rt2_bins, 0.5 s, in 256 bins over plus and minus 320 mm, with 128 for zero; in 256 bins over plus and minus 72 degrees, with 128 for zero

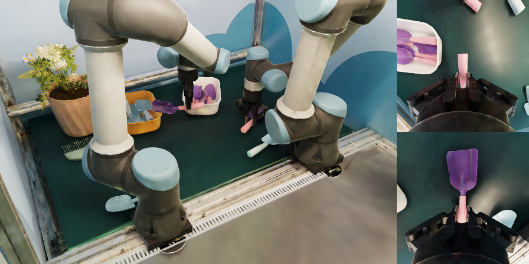R 276 -216 32, 1 0 -100, -84 -55 -1, 20. L 380 11 124, 0 1 -100, -92 38 1, 20. Camera -633 538 830, 70 -40 -59, -49 -87 0

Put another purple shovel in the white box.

0 128 128 128 128 128 128 255 171 97 128 127 127 210 255
